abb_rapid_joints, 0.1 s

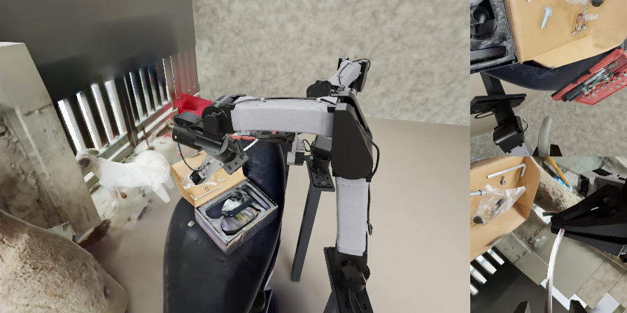R joints 60 49 39 -15 44 -111, 233 -43 254, 92 23 -31, 8 67 74, 31. L joints -17 102 95 -73 48 -62, 309 10 216, -11 -73 -68, 69 -55 47, 6. Camera 235 607 625, 9 -82 -56, -99 -11 0
T_ROB_R: MoveAbsJ [60.3,49.0,39.2,-14.8,44.2,-111.0], vmax, fine, tool0;
T_ROB_R: g_MoveTo 30.6;
T_ROB_L: MoveAbsJ [-16.8,102.4,94.9,-73.2,47.6,-61.9], vmax, fine, tool0;
T_ROB_L: g_MoveTo 6.0;

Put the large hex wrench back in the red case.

T_ROB_R: MoveAbsJ [60.3,49.0,39.1,-14.6,44.2,-111.0], vmax, fine, tool0;
T_ROB_R: g_MoveTo 0.0;
T_ROB_L: MoveAbsJ [-16.8,102.4,94.9,-73.3,47.6,-61.9], vmax, fine, tool0;
T_ROB_L: g_MoveTo 0.0;
